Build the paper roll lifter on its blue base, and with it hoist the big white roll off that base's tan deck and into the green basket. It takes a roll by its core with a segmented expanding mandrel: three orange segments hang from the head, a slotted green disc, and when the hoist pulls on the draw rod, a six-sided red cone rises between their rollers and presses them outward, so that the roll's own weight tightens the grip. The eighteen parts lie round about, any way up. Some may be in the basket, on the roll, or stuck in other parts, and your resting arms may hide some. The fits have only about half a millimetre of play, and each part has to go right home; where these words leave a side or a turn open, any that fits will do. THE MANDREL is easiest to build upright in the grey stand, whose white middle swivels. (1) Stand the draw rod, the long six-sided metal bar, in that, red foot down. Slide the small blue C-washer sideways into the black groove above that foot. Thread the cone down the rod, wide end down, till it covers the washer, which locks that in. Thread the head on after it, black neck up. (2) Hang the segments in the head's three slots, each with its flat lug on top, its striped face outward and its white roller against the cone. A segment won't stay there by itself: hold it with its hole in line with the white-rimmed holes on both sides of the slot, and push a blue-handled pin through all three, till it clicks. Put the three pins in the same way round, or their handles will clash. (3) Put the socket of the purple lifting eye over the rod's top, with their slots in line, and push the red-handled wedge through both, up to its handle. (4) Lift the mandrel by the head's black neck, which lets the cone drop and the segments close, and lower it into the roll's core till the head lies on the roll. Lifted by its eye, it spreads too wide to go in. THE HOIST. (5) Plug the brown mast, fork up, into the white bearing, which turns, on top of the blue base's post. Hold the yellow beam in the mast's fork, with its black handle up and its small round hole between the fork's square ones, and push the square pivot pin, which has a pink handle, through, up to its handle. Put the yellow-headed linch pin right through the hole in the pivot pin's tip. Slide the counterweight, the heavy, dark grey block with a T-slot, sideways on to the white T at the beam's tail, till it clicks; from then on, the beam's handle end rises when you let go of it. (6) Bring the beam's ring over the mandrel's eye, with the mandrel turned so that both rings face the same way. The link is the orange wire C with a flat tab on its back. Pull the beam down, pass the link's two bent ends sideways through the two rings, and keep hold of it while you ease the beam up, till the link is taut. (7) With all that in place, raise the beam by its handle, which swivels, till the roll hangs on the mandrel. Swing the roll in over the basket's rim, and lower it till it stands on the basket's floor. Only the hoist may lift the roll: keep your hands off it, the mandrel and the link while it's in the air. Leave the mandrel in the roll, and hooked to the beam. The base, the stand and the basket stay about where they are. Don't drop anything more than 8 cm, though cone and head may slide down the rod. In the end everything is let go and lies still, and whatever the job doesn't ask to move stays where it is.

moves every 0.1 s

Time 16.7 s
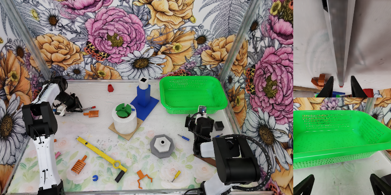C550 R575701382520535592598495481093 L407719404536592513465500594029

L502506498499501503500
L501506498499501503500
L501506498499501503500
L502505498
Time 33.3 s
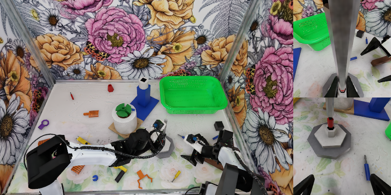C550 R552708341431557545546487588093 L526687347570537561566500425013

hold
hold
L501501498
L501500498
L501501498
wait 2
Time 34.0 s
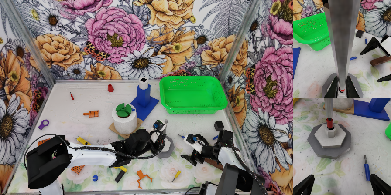C550 R552708341431557545546487588093 L526687347570537561565500424013

L500501500
L500501500
L500501500
L500502500
hold
L501501500
L501499500501500499490
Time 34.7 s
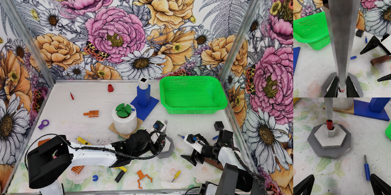C550 R552708341431557545546487588093 L526688347570537561565500424013

L501501500
L500503500
L499505501500500501490
L499507501
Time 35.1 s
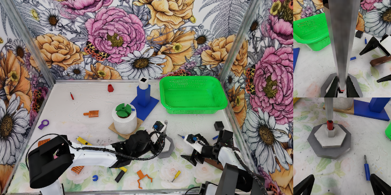C550 R552708341431557545546487588093 L526688347571535561565500424013

L499507500
L499506500
L498507500
L498506500
L498506500
L498506500
L498507500
L498506500
L498506500
L498506500
L498506500
L498506500
L498506500
L498506500
L498506500
L498506500
L498506500
L498505500
L499505499
L499505499
L499505499
L498505500
L499505500
L499505500
L499505499
L498506500
L497506501499500503490
L496507501499499503490
L496508501498500504490
L496507501498499504490
L495507502499499504490
L496507502499499503490
L496507501499499503490
L497506500498500503490
L497507500498500503490
L498507499498500503490
L498507498498501503490
L498508498498501504490
L497508498498500504490
L496508499498500504490
L496509500498500504490
L495509500498500504490
L495509501498499504490
L495509502498499504490
L494508503498499504490
L494508503498499504490
L495507503499499504490
L496508501498499504490
L496508500498500504490
L496508500498500504490
L496508500498500504490
L496508500498500504490
L496508500498500504490
L496508500498500504490
L496508500498500504490
L496508500498500504490
L496508500498500504490
L496508501498500504490
L496508501498499504490
L495508501498499504490
L495508502498499504490
L494508503499499504490
L494508504499498504490
L495507504499499503490
L495506503499499503490
L496506501499500503490
L497506500499500503490
L497507499498500503490
L498508498498501503490
L497508499498501504490
L497509498498501504490
L495510500498500504490
L494510501498499505490
L493510502498499505490
L493510503498498505490
L493509504498498504490
L492509505499498504490
L493508505499498504490
L493508505499498504490
L494508503499499504490
L495508501498499504490
L495508502498499504490
L495508502498499504490
L495508502498499504490
L495508502498499504490
L495508502498499504490
L495508502498499504490
L495508502498499504490
L495508502498499504490
L497500503499499503490
L500491505500499501490
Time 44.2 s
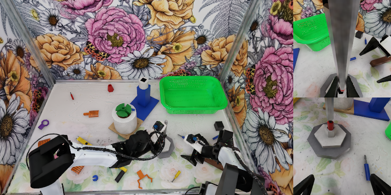C550 R552708341431557545546487588093 L526688347571535561565500424013

L499491504499499502490
L498491504
L497492503
L496492502500499502490
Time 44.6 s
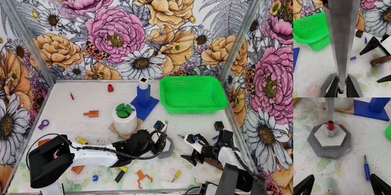C550 R552708341431557545546487588093 L527688347571536561565500424013

L496490503
L495489503
L495488502500499501490
L495488502
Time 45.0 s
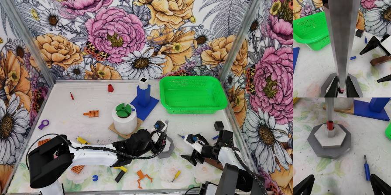C550 R552708341431557545546487588093 L527688347570537561565500424013

L495488502
L496488503
L496488503
L497488503
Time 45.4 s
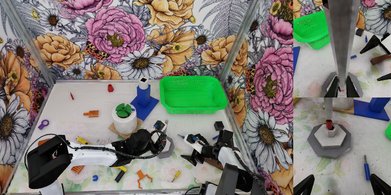C550 R552708341431557545546487588093 L526688347570539560565501424013

L498488503
L499488503
L501488503502500497490
L502489503502500496490
